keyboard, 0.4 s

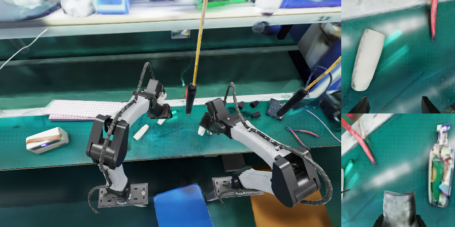R 163 801 380, -19 88 43, 86 36 -36, 34. L -28 814 427, 39 91 15, 92 -36 -17, 58. Camera 895, 0 88 48, 100 0 0

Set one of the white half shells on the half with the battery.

R> d12 f12 w6 k2 l8 x4 L> a4 f12 w15 k2 e7 j9
